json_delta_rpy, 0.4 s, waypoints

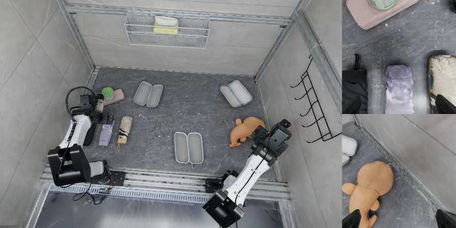R 197 -469 202, 58 -49 -65, -64 -77 1, 94. L 289 357 103, 47 -1 -88, 0 -100 0, 93. Camera -180 -24 985, 51 2 -86, 7 -100 2

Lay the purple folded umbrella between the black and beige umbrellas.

{"right": {"position": {"x": 0.0, "y": 0.0, "z": -0.2}, "rotation": {"roll": 0.1, "pitch": 0.1, "yaw": 0.0}}, "left": {"position": {"x": -0.8, "y": 0.4, "z": 6.0}, "rotation": {"roll": 0.2, "pitch": -0.7, "yaw": 0.0}}}
